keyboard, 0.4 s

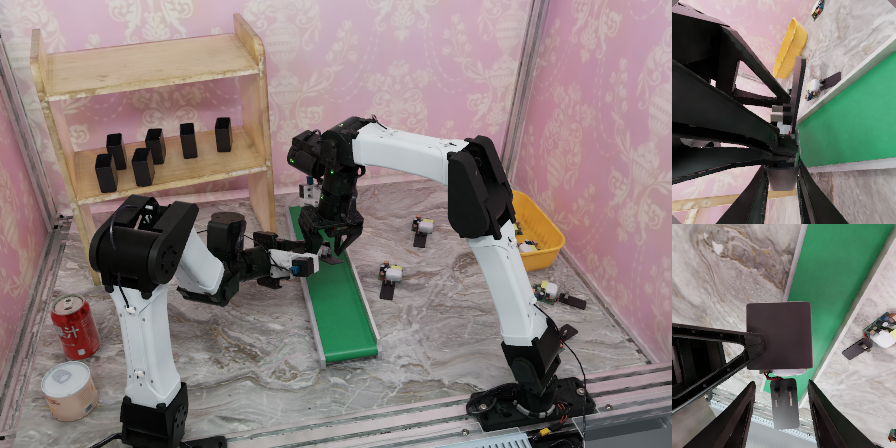R -19 710 908, -17 98 -1, 88 16 45, 56. L -64 729 931, 75 24 61, 6 90 -42, 28. Camera 852, 0 58 81, 100 0 0

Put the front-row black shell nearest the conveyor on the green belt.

R> x1 L> x6
